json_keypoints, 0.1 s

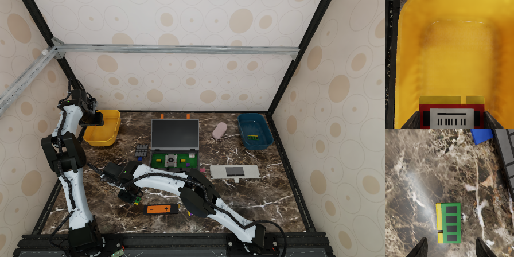R 188 195 49, 8 21 -97, 93 -38 -1, 50. L 559 443 103, 42 4 -91, 7 -100 -2, 59. Camera -129 -50 875, 65 -2 -76, -1 -100 2
{"right": {"points": [178.6, 169.6, 166.3, 155.1, 208.0, 49.7, 220.2, 181.6, 49.0]}, "left": {"points": [508.0, 438.0, 211.3, 561.4, 403.7, 102.0, 555.9, 482.7, 103.3]}}

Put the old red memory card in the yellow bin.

{"right": {"points": [175.7, 168.0, 165.5, 150.5, 202.5, 47.8, 216.5, 175.6, 47.4]}, "left": {"points": [514.4, 433.4, 214.6, 570.5, 400.2, 107.4, 565.8, 473.6, 107.5]}}
